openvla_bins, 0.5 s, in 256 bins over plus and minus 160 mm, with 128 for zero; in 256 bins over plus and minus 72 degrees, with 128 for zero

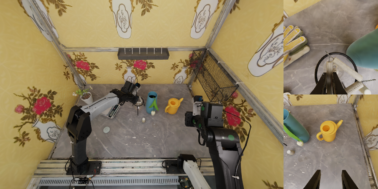R 266 114 563, 6 -8 99, 100 5 -5, 34. L -44 31 822, 38 11 92, 82 42 -39, 9. Camera 800, -1 -64 -77

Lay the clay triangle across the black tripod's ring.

128 128 128 128 128 128 97 129 132 137 128 127 126 0
